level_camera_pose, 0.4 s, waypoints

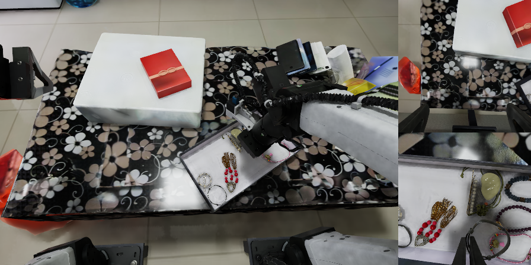R 139 497 218, -16 98 11, 78 6 63, 5. L -288 252 209, -3 89 45, 100 -1 8, 94. Camera 566, 1 89 46, 100 -2 0
R535624304484598511578506563005 L428563302497589545600499508094

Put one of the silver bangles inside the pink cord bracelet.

R549622306497598519599501513000
